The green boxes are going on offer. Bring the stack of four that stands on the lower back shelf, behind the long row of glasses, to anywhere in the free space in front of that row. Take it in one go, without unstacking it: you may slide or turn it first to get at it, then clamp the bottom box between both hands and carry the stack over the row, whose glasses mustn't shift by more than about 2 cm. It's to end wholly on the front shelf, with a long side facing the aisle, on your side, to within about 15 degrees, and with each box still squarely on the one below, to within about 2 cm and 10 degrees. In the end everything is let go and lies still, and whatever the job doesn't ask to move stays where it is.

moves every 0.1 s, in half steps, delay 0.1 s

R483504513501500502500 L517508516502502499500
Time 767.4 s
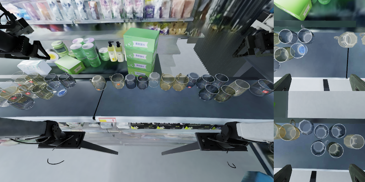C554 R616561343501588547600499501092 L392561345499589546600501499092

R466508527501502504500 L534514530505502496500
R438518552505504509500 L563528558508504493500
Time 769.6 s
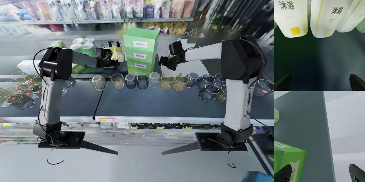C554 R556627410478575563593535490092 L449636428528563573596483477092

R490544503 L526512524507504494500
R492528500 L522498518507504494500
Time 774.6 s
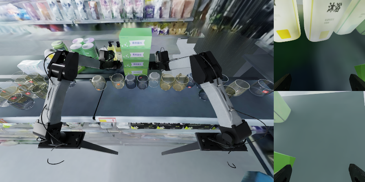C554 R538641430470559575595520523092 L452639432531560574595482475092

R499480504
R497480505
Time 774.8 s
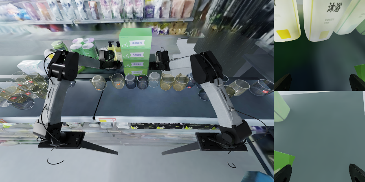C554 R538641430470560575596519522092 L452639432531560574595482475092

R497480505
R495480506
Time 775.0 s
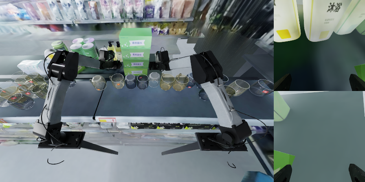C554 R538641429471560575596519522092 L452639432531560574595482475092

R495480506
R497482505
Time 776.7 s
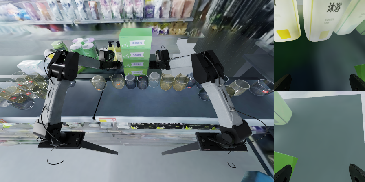C554 R538636430470557576595520523092 L452640431531560574595482475092

R500494487 L525488480499502498500
R500522479497504497500 L535492485
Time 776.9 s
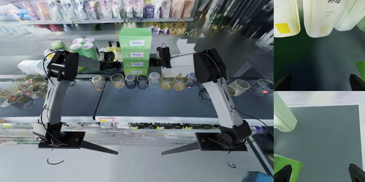C554 R538631431469554578595521523092 L453641430531560573595481475092

R496540480494504495500 L538490489502502499500
R491544484493504496500 L537490491
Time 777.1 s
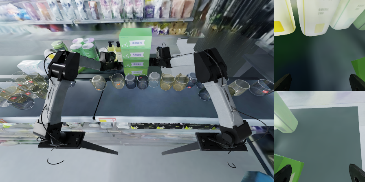C554 R537632430470554578595521523092 L456641429533560573594481473092

R492546488493504496500 L532490495
R495550489493504496500 L529490500
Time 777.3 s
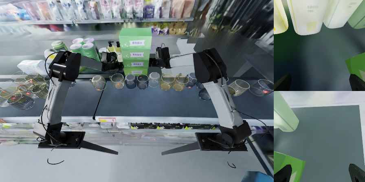C554 R536632430470554578595521522092 L458641428533560573594481473092

R495550491493502496500 L523492501
R493550492493502496500 L516496499
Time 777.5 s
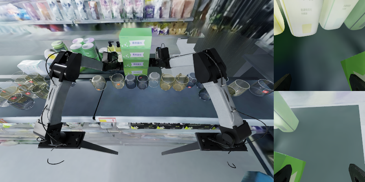C554 R536632430471554579595521521092 L461639429534559574594481472092

R481548487493498498500 L521504494498502501500
R470544484494494500500 L530504489498506499500
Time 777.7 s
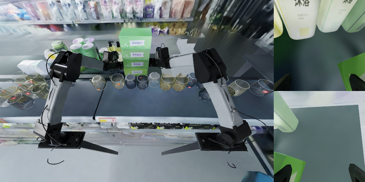C554 R536632430471554579596520521092 L461638429533559574594481473092

R459540481494492500500 L540500486499510496500
R449536478494488502500 L549498483499512496500
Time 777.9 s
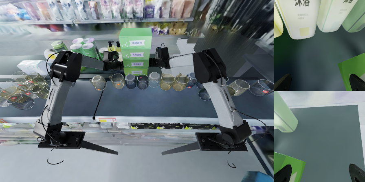C554 R536632430472554579596520520092 L461638429533559574594481473092

R452534479494488502500 L547498484499512496500
R454536478494488502500 L545498484499512496500
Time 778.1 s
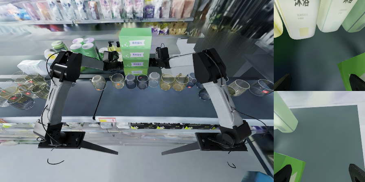C554 R536632430472554579596520520092 L461638429533559574594481473092

R454536478494488502500 L545498484499512496500
R456536480494488502500 L545498484499512496500
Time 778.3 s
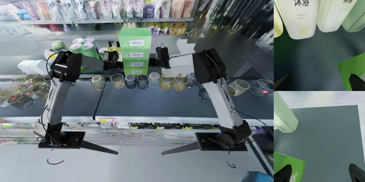C554 R536631430472554579596520520092 L461638429533559574594481473092

R456538480494488502500 L545498484501512496500
R456538480494488502500 L545498484500512494500
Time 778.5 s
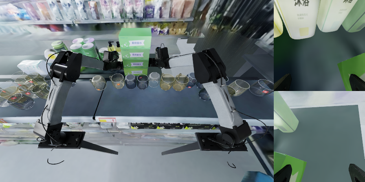C554 R535631430472554579596520520092 L461638429533559574595481473092

R461536480494488502500 L545498484499512496500
R463536482494488502500 L543500485499512496500
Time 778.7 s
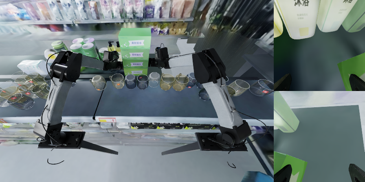C554 R535631430472554579596520520092 L462638429533559574595481473092

R463536482494488502500 L543498485501512496500
R482540489494494500500 L521500494501506496500
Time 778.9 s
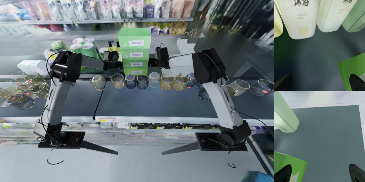C554 R535631430472554579596520520092 L462638429532559574595482473092

R503546495491498498500 L500500500499502498500
R520566496488502495500 L485500507499498498500
R534586496486506494500 L470500511500494500500
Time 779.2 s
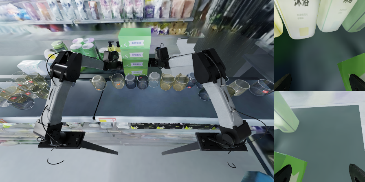C554 R535631430472554579596520520092 L462638429532559574595482473092

R536584495486506494500 L466500512500494500500
R538578495488506493500 L464500513500494500500
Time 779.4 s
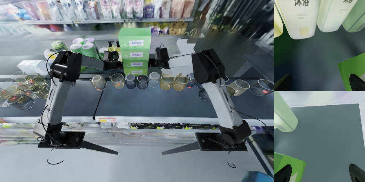C554 R535635429472556578596520520092 L461638429532559574595482473092

R536542502493508496500 L466500512500494500500
R534512509497508497500 L470500511
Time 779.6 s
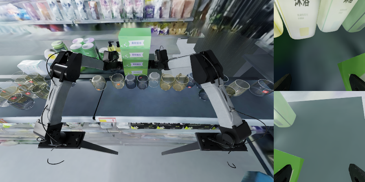C554 R535637429472557577596520520092 L461638429532559574595482473092

R533512507497508497500 L472500511
R533514507497508497500 L472500511
R533512507497508497500 L472500511
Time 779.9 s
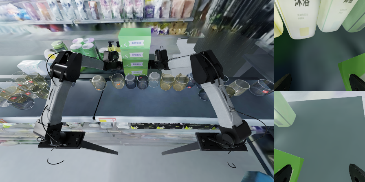C554 R535637429472557577596520520092 L461638429533559574595481473092

R533514507497508497500 L474502510
R533514507497508497500 L475504507
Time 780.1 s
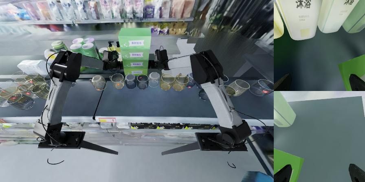C554 R535637429472557577596520520092 L461638429533559574594481473092

R534512509497508497500 L483504505
R527512507499506496500 L492504500
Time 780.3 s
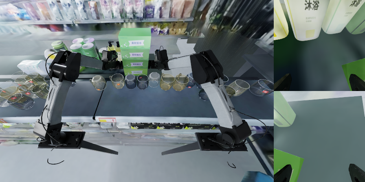C554 R536637429472557577596520520092 L458638430532559574595481475092

R525510507499506498500 L498504499
R523508506 L499504498
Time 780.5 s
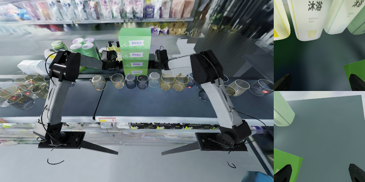C554 R536637429472558577596520520092 L458638430532559574595481475092

R515508502 L499504498
R508508500
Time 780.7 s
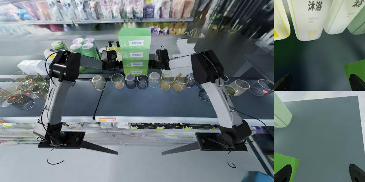C554 R538637430473558577596520519092 L458638430532559574595481475092

R501508498
R501510496
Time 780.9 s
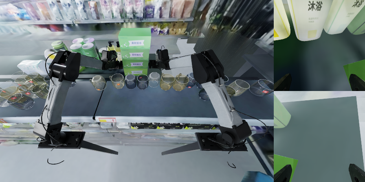C554 R539637430473558577596520518092 L458638430532559574595481475092

R501508496 L499504498
R501510496 L501504498
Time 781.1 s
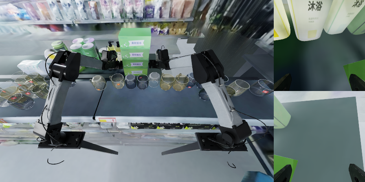C554 R539637430474557578596520518092 L458638430532559574595481475092

R500512494
R500510494
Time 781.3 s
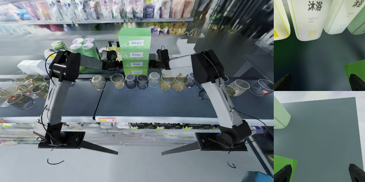C554 R539637430474557578596520518092 L458638430532559574595481475092

R499508496
R499504498
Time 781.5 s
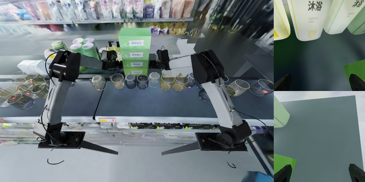C554 R539638430474558577596519518092 L458638430532559574595481475092

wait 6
R488502495 L509502495
R479502492500496500500 L517502493500502500500
R478502490 L521500492500504500500
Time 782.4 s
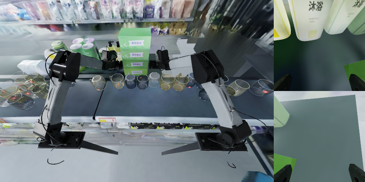C554 R539638430474558577596520517092 L458638430531559574595481475092

R474502489500494500500 L526500490
R476504488 L528500489
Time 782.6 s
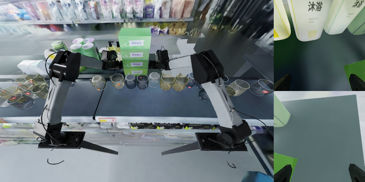C554 R537638429473558577596520518092 L459638430532559574595481475092

R481504491 L524500491
R478502490498494501500 L526500490499506498500
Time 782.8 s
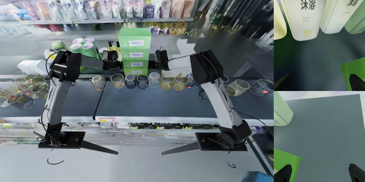C554 R536638429473558577596520519092 L461638429532559574595481474092

R471500488499492502500 L532498488499508496500
R462500484499490502500 L540496486499512496500
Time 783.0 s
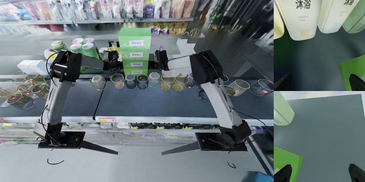C554 R536638428473558577596520520092 L461638429532559574595481473092

R455498482499488504500 L545496484500512494500
R457498484499488504500 L545496484500512494500
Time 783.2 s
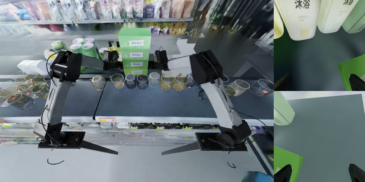C554 R535638428473557577596520519092 L462638429532559574595482473092

R459498483499488504500 L543496485498512494500
R459498483499488504500 L543496485498512494500
R459498483499488504500 L543496485500512494500
R459498483499488504500 L543496485500512494500
R459498483499488504500 L543496485498512494500
R460498485499488504500 L542496485498512494500
R462498484497488505500 L540496486499512496500
R462498486499488504500 L538496487499512496500
R423482473499478511500 L573482478502522491500
R382464462501468516500 L608468470502532487500
R345454442502456522500 L648460449501544481500
R306444423502444527500 L688452429501556477500
R282434407501436531500 L713444415502564472500
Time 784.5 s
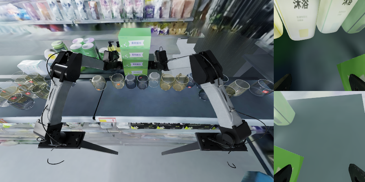C554 R535638428473557577596520519091 L462638429532559574595482473091

R255420394503428537500 L738432402503572468500
R256394396507428538500 L738408404506572465500
R256368398510428541500 L739384405509572462500
R254338396513428544500 L740354403513574459500
R253306392516428547500 L744324400516574456500
R257286385516428547500 L741304390516574456500
R260268376516428547500 L736286383516574456500
R260256374519428549500 L735272379518572455500
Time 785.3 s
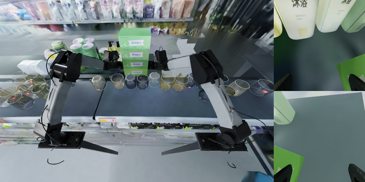C554 R535638427473559576596520519091 L462637428533560573594481473090

R261246377521428550500 L734262382520572456500
R262256381521428550500 L731270385520572456500
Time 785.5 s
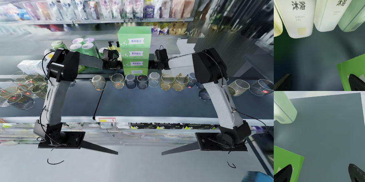C554 R535632425473559576596520519091 L462632426533560573594481473090

R262272381521428550500 L731288387520572456500
R263296383519428549500 L730312389518572457500
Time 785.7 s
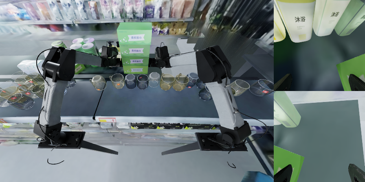C554 R535628424473558577596520519091 L462628426533559573594481473090

R263314385516426547500 L732334389516572457500
R263324385516426545500 L732342389515572458500
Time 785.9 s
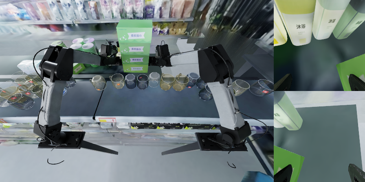C554 R535626424473557577596520519091 L462625426533558574594481473090

R263324385516426547500 L730344389515572458500
R262322388516426547500 L730340391515572458500
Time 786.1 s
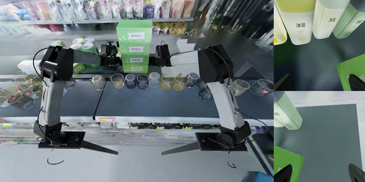C554 R535626424473558577596520519091 L462625426533559574594481473090

R262322388516426547500 L730338391515572458500
R262320390516426547500 L731338393516572457500
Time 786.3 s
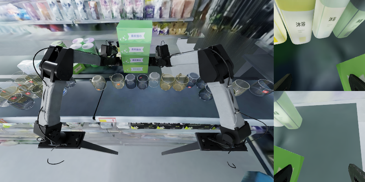C554 R535626424473558577596520519091 L462626425533559574594481473090

R262320390516426547500 L731336393516572457500
R262308388519426549500 L725330395516570457500
R264296387519424549500 L719320395516570457500
R266282380519424549500 L717306387516570457500
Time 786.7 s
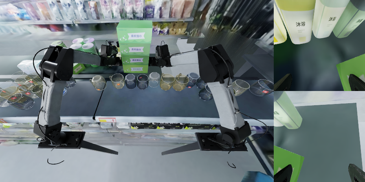C554 R535626424473558577596520518091 L462626425533559573594481473090

R270270373519424549500 L717292381516570457500
R275254363519426551500 L716276371518570457500
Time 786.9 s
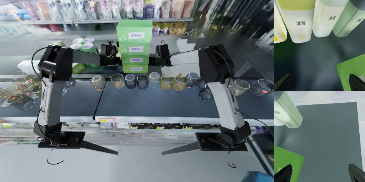C554 R535625423473559576596520519091 L462624424533560573594481473090

R279246355519426551500 L716268362518570455500
R284248343517424549500 L712268351516568456500
